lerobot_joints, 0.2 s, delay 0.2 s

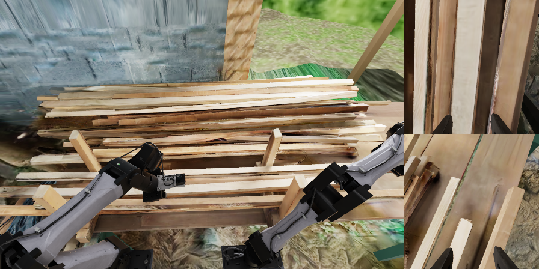R joints -65 119 130 -66 3 2, 212 -703 246, 20 -53 -82, -93 -37 1, 45. L joints -33 66 57 -60 8 51, 200 78 147, 22 -30 -93, -97 -10 -20, 41. Camera -122 -49 807, 66 -3 -75, -4 -100 0
{"right_j1.pos": -65.2, "right_j2.pos": 118.8, "right_j3.pos": 129.8, "right_j4.pos": -65.5, "right_j5.pos": 2.7, "right_j6.pos": 1.7, "right_grip.pos": 49, "left_j1.pos": -33.5, "left_j2.pos": 65.8, "left_j3.pos": 57.3, "left_j4.pos": -60.0, "left_j5.pos": 7.8, "left_j6.pos": 51.4, "left_grip.pos": 45}

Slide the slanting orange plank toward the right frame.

{"right_j1.pos": -65.2, "right_j2.pos": 118.8, "right_j3.pos": 129.8, "right_j4.pos": -65.5, "right_j5.pos": 2.7, "right_j6.pos": 1.7, "right_grip.pos": 49, "left_j1.pos": -41.8, "left_j2.pos": 64.3, "left_j3.pos": 56.4, "left_j4.pos": -57.9, "left_j5.pos": 4.5, "left_j6.pos": 44.9, "left_grip.pos": 44}
